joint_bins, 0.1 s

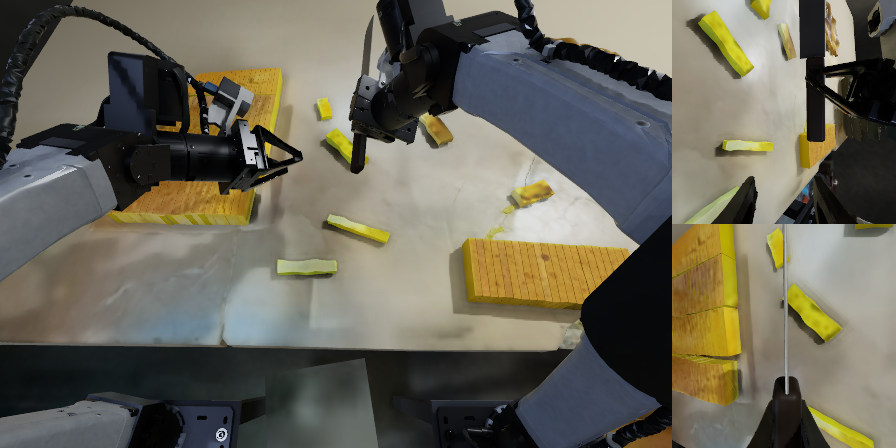R joints 21 109 94 -43 -12 34, 438 -44 159, 40 38 -84, -7 -90 -44, 16. L joints -10 87 60 -21 45 -32, 354 68 179, 35 -77 -53, -11 -60 80, 42. Camera 64 -7 557, 45 1 -89, 0 -100 -1

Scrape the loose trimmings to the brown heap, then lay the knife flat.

131 135 135 125 133 122 0 136 124 128 117 129 138 115
